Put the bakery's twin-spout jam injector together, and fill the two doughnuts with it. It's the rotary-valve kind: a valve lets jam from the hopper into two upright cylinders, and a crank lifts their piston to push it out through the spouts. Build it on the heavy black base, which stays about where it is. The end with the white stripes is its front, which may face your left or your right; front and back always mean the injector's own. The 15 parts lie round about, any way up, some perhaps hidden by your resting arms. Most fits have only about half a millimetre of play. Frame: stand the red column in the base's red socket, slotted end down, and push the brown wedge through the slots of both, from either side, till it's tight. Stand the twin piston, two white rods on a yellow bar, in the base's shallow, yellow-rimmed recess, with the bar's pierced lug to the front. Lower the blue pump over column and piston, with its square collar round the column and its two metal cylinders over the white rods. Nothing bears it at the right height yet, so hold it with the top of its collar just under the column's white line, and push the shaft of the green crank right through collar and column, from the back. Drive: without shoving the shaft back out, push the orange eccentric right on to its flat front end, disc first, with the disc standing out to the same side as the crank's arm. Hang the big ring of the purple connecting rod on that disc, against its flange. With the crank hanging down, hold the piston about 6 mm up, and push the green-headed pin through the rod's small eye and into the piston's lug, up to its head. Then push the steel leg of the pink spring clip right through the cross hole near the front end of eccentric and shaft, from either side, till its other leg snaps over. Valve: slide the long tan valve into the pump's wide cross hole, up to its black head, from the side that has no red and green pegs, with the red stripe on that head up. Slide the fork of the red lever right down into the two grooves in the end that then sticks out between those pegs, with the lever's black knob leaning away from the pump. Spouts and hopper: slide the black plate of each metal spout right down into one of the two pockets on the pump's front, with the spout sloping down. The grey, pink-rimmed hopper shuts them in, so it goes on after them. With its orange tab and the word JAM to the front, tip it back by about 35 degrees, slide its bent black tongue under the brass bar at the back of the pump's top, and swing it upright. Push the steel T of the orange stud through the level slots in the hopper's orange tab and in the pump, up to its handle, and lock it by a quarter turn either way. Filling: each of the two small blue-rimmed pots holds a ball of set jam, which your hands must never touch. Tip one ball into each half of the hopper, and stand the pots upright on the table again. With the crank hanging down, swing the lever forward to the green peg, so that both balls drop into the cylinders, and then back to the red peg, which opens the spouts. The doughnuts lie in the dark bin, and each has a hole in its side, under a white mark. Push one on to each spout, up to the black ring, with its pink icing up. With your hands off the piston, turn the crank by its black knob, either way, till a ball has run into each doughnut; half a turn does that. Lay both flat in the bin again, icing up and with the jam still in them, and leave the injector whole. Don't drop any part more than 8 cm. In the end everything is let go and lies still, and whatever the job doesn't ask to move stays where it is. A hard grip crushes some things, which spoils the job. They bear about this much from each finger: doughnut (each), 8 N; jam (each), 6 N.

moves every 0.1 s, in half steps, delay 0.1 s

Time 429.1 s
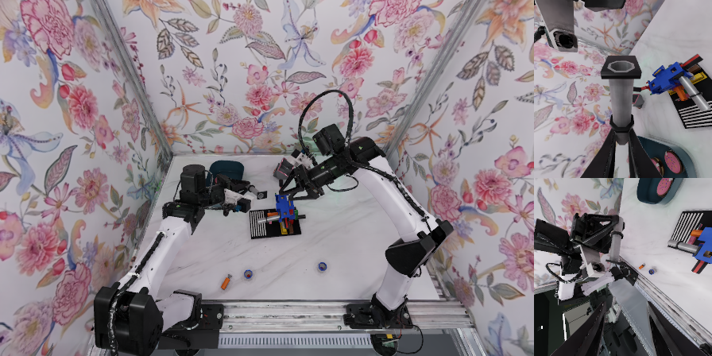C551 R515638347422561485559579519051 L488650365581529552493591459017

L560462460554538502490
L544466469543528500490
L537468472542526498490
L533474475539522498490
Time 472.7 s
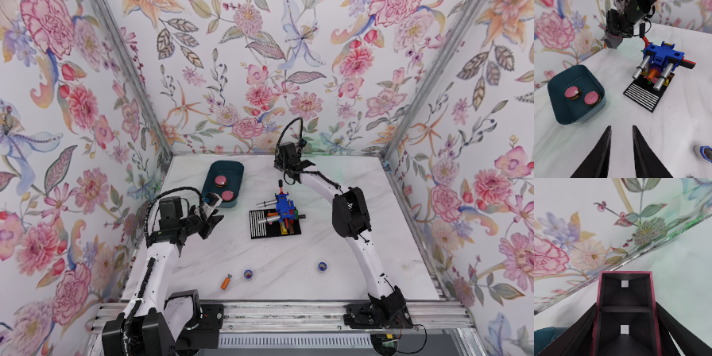C551 R526691439500555584585544471066 L461680356558552562567512427028

R471336495534498512490 L539504518529522508500
R467342487530496513490 L538502516530520507500
R467352477525494513490 L540504512530520507500
R467360473524492515490 L538504511530520507500
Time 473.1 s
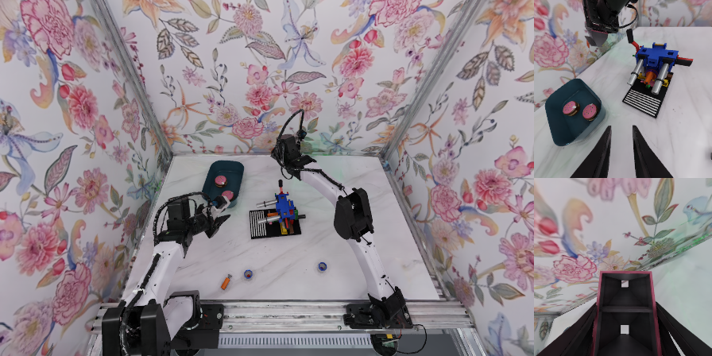C551 R521673438496544590583552478066 L467682358563547562559523422028

R464370462519490515490 L540502510530520507500
R460376455515488516490 L540500507532520506500
R457382447513486517490 L541500504532520506500
R454396437509482518490 L542500498531520504500
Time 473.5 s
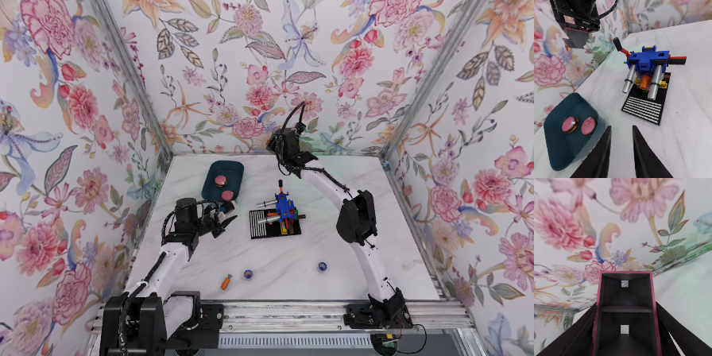C551 R515659433491537592580558485066 L473683358568541560549535420028

R454408430503480518490 L540498497532520503500
R452420424499476518490 L541498494532520503500
R451438419493474518490 L541498491532520503500
R452454414489472516490 L542494488532520503500
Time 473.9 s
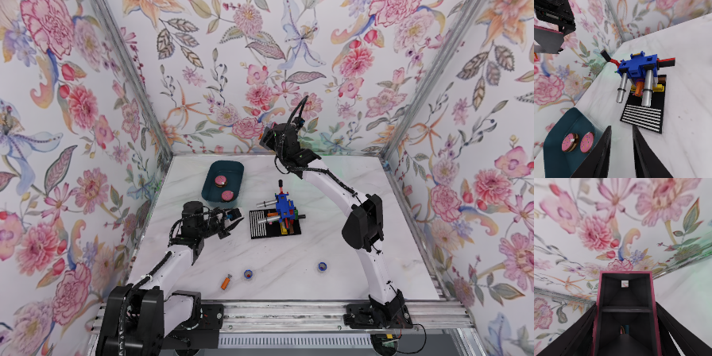C551 R509646423480533592576565493066 L479684357574535557540546421028

R452464411485472514490 L540494487532518503500
R456474406484470512490 L536494485531516501500
R459480400481470512490 L535494483530516500500
R464486397480468510490 L532494483528514501500
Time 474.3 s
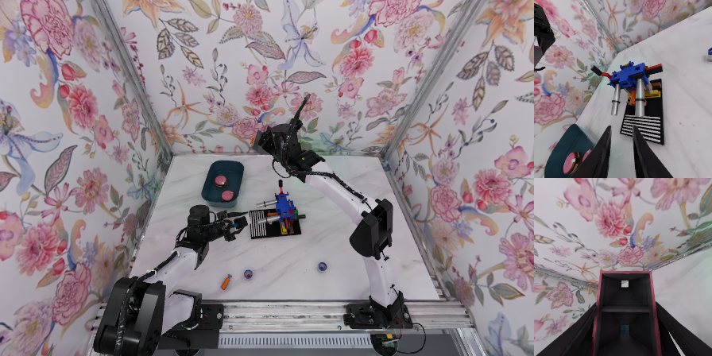C551 R503643411468538587573569497066 L486684355579529554532556424028

R471490396479470509490 L522492489523510500500
R477500394480470507490 L511492494514504499500
R482508393479470506490 L503496500509500498500
R491520396480470503490
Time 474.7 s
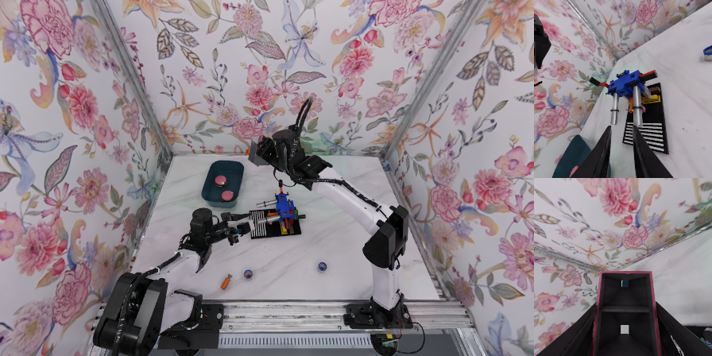C551 R500643396457545578571570498066 L488683354581524553529563428028

R498524401480472500490 L500506497
R504532404480474497490 L500506497
R514538413486476495490 L500506497
R523548422490478493490
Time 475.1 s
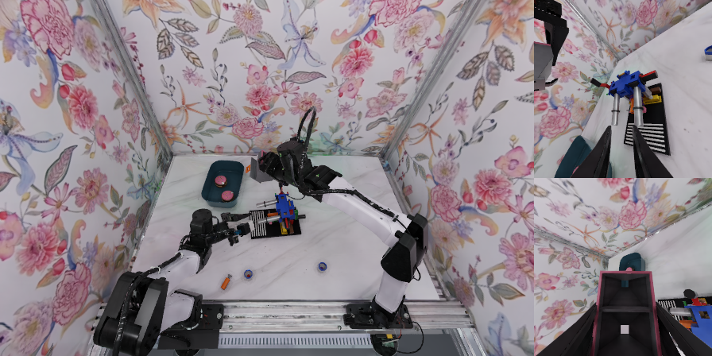C551 R502648382451553569573569499066 L488683354582523553529564428028

R529550433493478490490
R534546452502482489490
R537542466510484487490
R542540476515486486490
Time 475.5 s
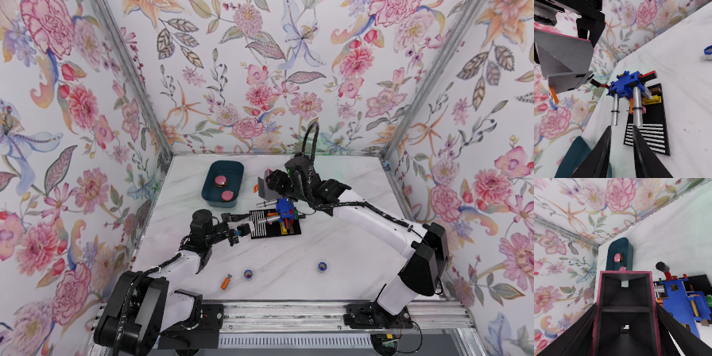C551 R510660373452560564578562500066 L488683354582523553529564429028

R525518486513488490490
R523508500515490493490
R520504507516494495490
R526512505515494493490
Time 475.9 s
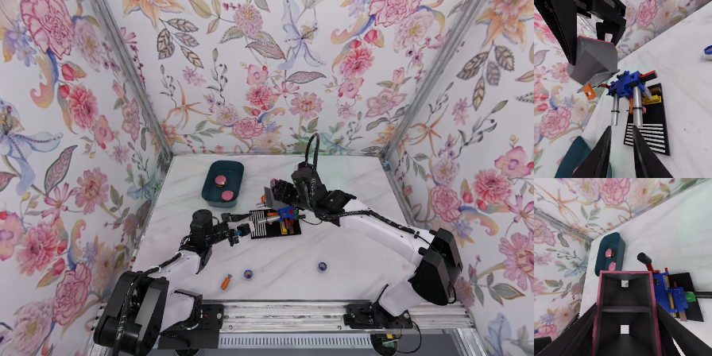C551 R515666370453561564582558505066 L488683354582523553529564429028

R524512505514496492490
R513500507514496495490
R505496506510496497490
R502498506510496500490
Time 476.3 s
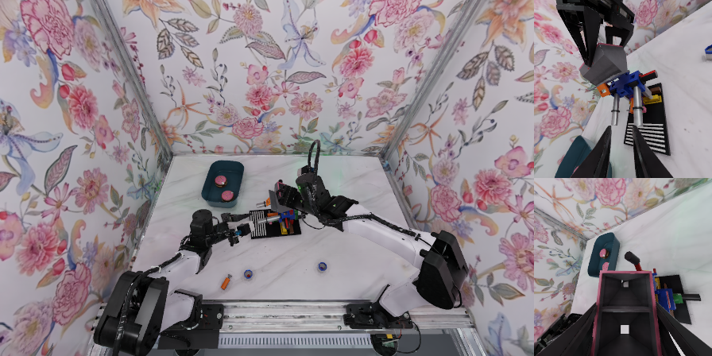C551 R518670370455561566584554507066 L488683354581523553529564429028

R504502505507496500490
R502508503506498501490
R502506503
R501506504506498501490
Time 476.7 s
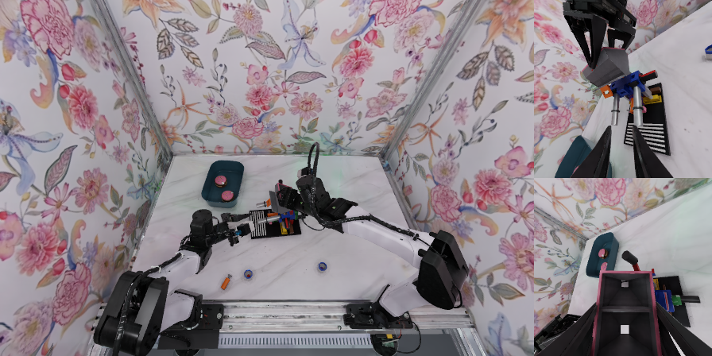C551 R518672371455560566584554508066 L488683354581523553529564429028

R501504504
R501498504
R499494506
R501494504
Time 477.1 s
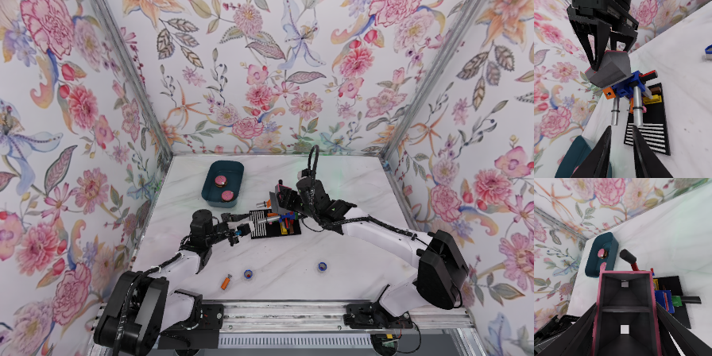C551 R518673371455559567584554508066 L488683354581523553529564429028

R500494503
R500496503
R500496503
hold
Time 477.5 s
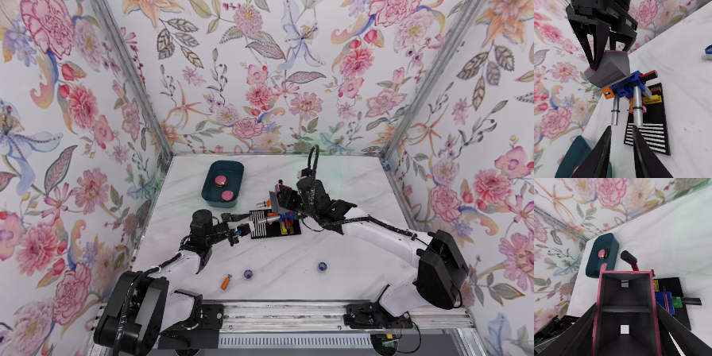C551 R518673371455559567584554509066 L488683354581523553529564429028

hold
hold
hold
hold
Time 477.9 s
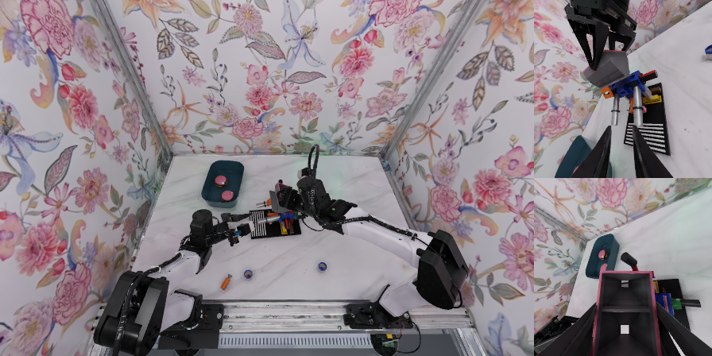C551 R518673371455558568584553510066 L488683354581523553529564429028

R502506499
R504510499
R507512500
R509510498
R504502499
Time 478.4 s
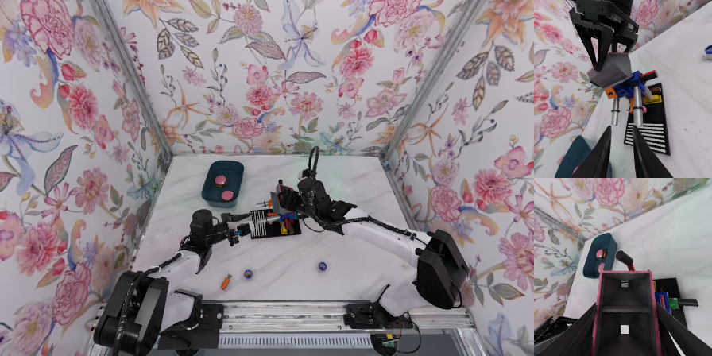C551 R520675372456559568584553509066 L488683354581523553529564429028

hold
hold
hold
hold
hold
